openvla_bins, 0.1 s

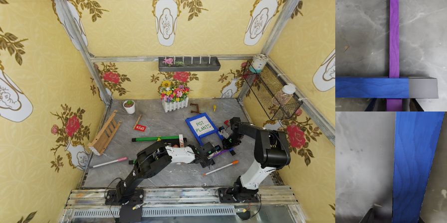R 401 239 940, -3 63 77, 92 -29 28, 41. L 249 297 878, 50 35 79, 39 73 -57, 38. Camera 889, -1 -65 -76

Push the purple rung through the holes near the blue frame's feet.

128 123 121 127 128 128 112 123 126 122 127 127 129 103
